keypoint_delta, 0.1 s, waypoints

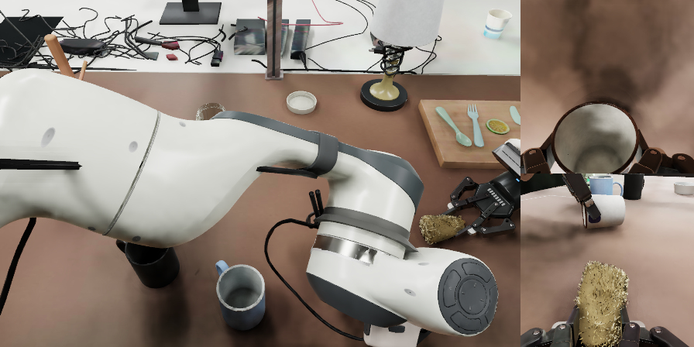R 391 661 422, -83 48 -29, -34 -1 94, 42. L 155 639 309, -9 87 49, -80 22 -55, 77. Camera 676, -1 76 65, 100 1 0

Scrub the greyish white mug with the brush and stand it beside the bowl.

R494459508485496536515501460 L489460511532492522468510479
